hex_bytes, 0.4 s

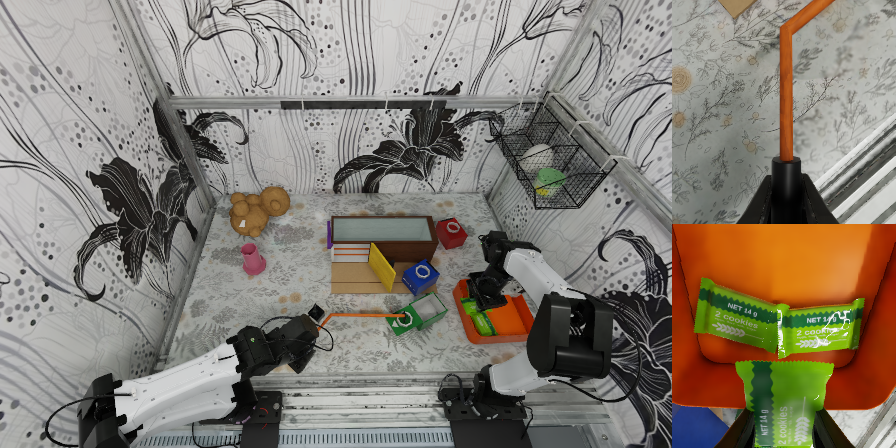R 403 821 389, -1 100 -4, 12 -4 -99, 40. L -83 816 270, 28 88 39, 76 4 -64, 17. Camera 908, 0 77 64, 100 0 0

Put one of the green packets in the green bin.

5E27957E382C80D6A5941800800800800800800FFF
